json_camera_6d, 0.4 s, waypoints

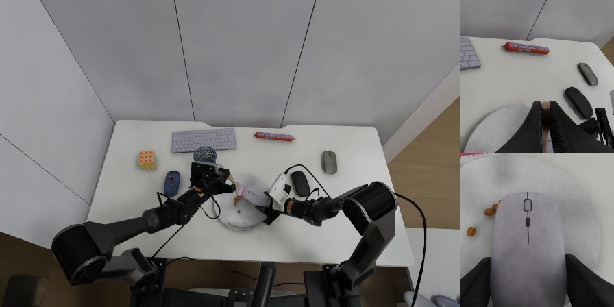R 120 175 1014, -62 -3 79, 55 -72 41, 56. L -17 63 890, 56 -41 72, 81 10 -57, 5. Camera 1029, 0 -50 -86
{"right": {"position": [0.120, 0.175, 1.014], "rotation": [-0.557, -0.691, -0.461, 0.555, -0.722, 0.413], "gripper": 0.056}, "left": {"position": [-0.017, 0.063, 0.890], "rotation": [-0.162, -0.907, -0.389, 0.814, 0.100, -0.572], "gripper": 0.005}}

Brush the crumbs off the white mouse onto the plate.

{"right": {"position": [0.149, 0.130, 1.048], "rotation": [-0.455, -0.813, -0.364, 0.747, -0.571, 0.341], "gripper": 0.015}, "left": {"position": [-0.017, 0.063, 0.890], "rotation": [-0.162, -0.907, -0.389, 0.814, 0.101, -0.572], "gripper": 0.000}}
